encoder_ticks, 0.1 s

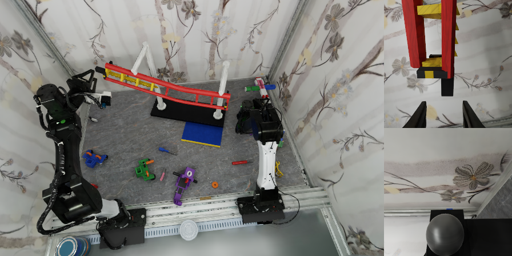R joints -1 134 64 69 59 92, 499 -455 94, 50 -87 -2, -2 1 -100, 19. L joints 17 85 78 5 40 104, 460 328 411, 92 -39 -4, 6 24 -97, 42. Camera -129 -4 961, 50 -3 -86, -10 -99 -2
2035,3572,2778,2835,2717,3093,19,2236,3016,2937,2108,2502,3226,42

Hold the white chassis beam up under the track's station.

2038,3573,2782,2842,2725,3096,4,2236,3016,2937,2108,2502,3226,43
